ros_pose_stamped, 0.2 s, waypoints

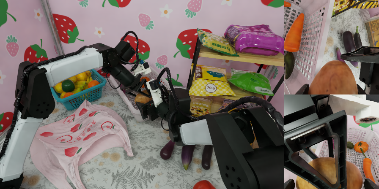R 404 -45 172, 67 72 -17, 74 -67 10, 89. L 421 -31 171, 3 -70 -72, -47 -64 61, 56. Camera -106 -143 615, 75 18 -63, 23 -97 0
right_pose: {position: {x: 0.4041, y: -0.0455, z: 0.1717}, orientation: {x: -0.686, y: -0.339, z: -0.602, w: 0.228}}
right_gripper: {position: 0.0891}
left_pose: {position: {x: 0.4206, y: -0.0308, z: 0.1706}, orientation: {x: 0.900, y: -0.218, z: 0.102, w: 0.363}}
left_gripper: {position: 0.0556}

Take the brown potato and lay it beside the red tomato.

right_pose: {position: {x: 0.4122, y: -0.0362, z: 0.1703}, orientation: {x: -0.682, y: -0.339, z: -0.608, w: 0.225}}
right_gripper: {position: 0.0901}
left_pose: {position: {x: 0.4186, y: -0.0315, z: 0.1711}, orientation: {x: 0.900, y: -0.217, z: 0.097, w: 0.364}}
left_gripper: {position: 0.0438}
